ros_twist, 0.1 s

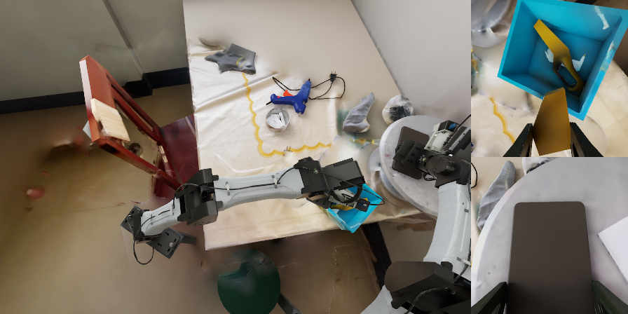R 609 -307 166, 62 4 -78, 5 -100 -1, 85. L 384 -131 126, 35 -37 -86, -93 -7 -35, 38. Camera 94 32 801, 33 19 -92, 50 -86 0

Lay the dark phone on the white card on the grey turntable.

right_twist: {linear: {x: 0.001, y: 0.009, z: -0.002}, angular: {x: 0.00, y: 0.00, z: 0.00}}
right_gripper: {position: 0.044}
left_twist: {linear: {x: -0.003, y: -0.048, z: -0.008}, angular: {x: 0.04, y: -0.03, z: -0.21}}
left_gripper: {position: 0.000}
